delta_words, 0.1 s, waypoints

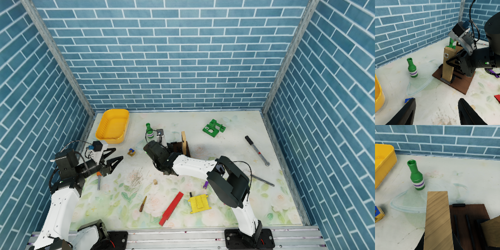R -127 779 517, -15 51 84, 98 0 17, 16. L -302 688 409, 68 27 69, 72 -1 -70, 55. Camera 914, 0 77 64, 100 0 0

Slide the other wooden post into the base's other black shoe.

R right 5 up 1 away 1 tipaway 0 close 1 L right 0 ccw 1 open 1
